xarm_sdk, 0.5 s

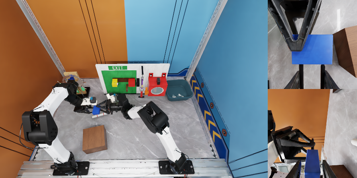R 340 176 140, 2 100 -7, 0 -7 -100, 38. L 321 237 141, -1 -44 -90, -100 1 1, 43. Camera -123 -69 888, 64 0 -77, -1 -100 -1
right.set_servo_cartesian([339.9, 176.4, 140.0, -94.0, -0.2, -1.0])
right.set_gripper_position(346)
left.set_servo_cartesian([320.6, 237.1, 141.3, 179.3, -26.2, -90.3])
left.set_gripper_position(385)

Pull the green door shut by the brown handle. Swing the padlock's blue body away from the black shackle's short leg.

right.set_servo_cartesian([338.0, 175.1, 137.4, -94.1, -1.1, -0.7])
right.set_gripper_position(185)
left.set_servo_cartesian([320.5, 238.0, 141.7, 179.4, -26.1, -90.1])
left.set_gripper_position(327)
